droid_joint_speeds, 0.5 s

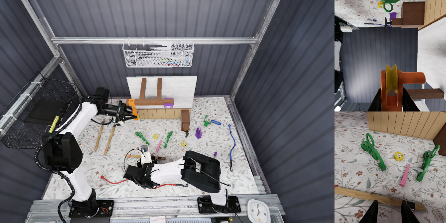R joints 76 111 62 -17 57 55, 234 37 74, 87 -1 -50, 6 -99 11, 31. L joints -6 107 95 -58 71 -110, 374 100 264, 0 -95 -31, 100 -1 3, 25. Camera -131 -53 891, 64 -2 -77, -2 -100 0

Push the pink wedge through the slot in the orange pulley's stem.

[-0.17, 0.39, 0.51, -0.57, -0.17, 0.80, 0.66, 0.00, -0.01, -0.01, 0.02, 0.00, -0.02, 1.00]
